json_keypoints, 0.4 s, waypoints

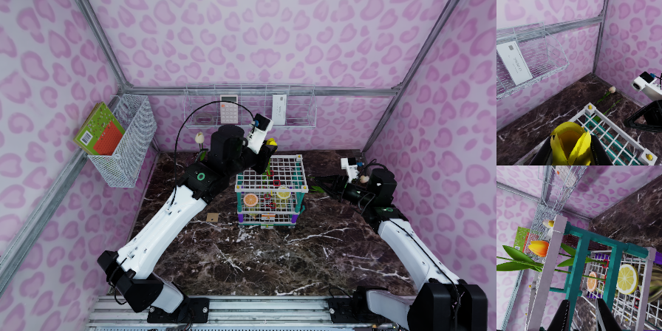R 345 -177 279, 56 81 -18, 21 -35 -91, 22. L 360 1 435, 68 -68 -28, -70 -71 1, 27. Camera -81 59 886, 63 1 -77, 0 -100 -1
{"right": {"points": [277.9, -273.7, 300.2, 340.7, -169.3, 297.8, 349.6, -183.8, 259.9]}, "left": {"points": [278.8, 82.2, 469.4, 343.8, -15.8, 435.7, 377.0, 17.8, 435.1]}}

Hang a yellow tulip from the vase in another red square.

{"right": {"points": [278.1, -273.7, 300.5, 340.8, -169.4, 298.1, 349.8, -183.9, 260.2]}, "left": {"points": [278.1, 80.6, 457.6, 345.3, -15.9, 425.8, 374.8, 13.9, 425.3]}}
